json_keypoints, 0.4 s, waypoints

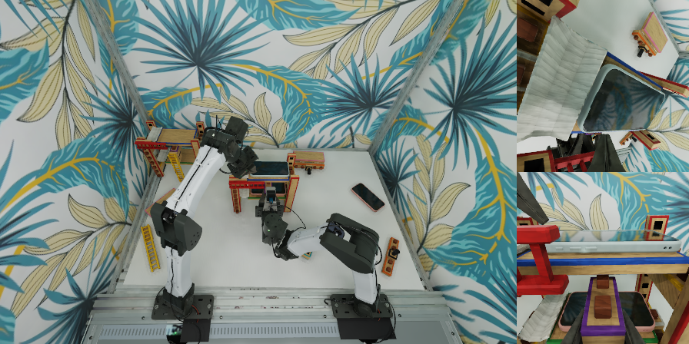R 359 10 172, 100 0 0, 0 -100 0, 31. L 400 68 264, 26 -46 -85, 42 -74 53, 0. Camera -114 65 896, 62 -2 -78, -1 -100 2
{"right": {"points": [239.5, 10.1, 171.6, 359.4, 35.8, 171.6, 359.5, -15.2, 171.6]}, "left": {"points": [368.1, 122.9, 366.0, 404.1, 60.6, 269.4, 395.6, 75.4, 258.8]}}

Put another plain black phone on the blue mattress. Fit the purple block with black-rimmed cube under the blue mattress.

{"right": {"points": [243.0, 11.9, 174.7, 363.0, 22.0, 175.6, 363.0, 2.0, 175.5]}, "left": {"points": [372.3, 117.8, 360.7, 407.5, 55.1, 264.1, 399.1, 69.9, 253.6]}}
